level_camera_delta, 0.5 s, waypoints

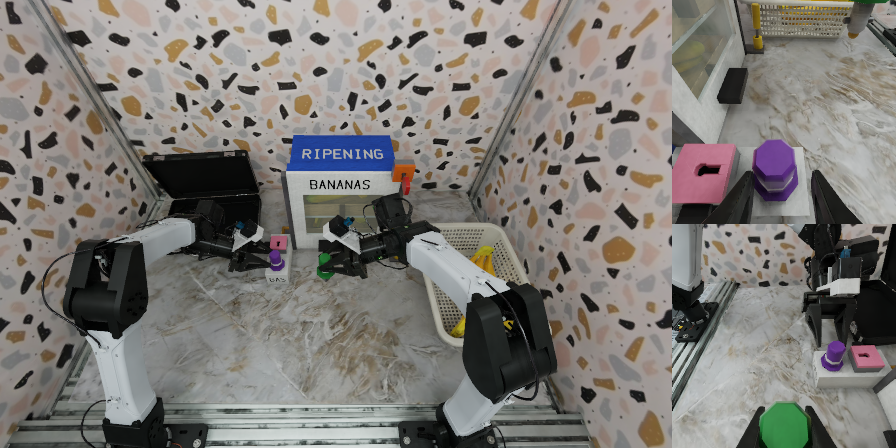R -17 590 378, -92 39 -6, -3 7 100, 29. L -176 692 456, 91 42 -1, 1 -4 -100, 43. Camera 795, 1 77 64, 100 -1 0

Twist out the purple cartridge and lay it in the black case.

R500500500500500500471 L522508506504498501499
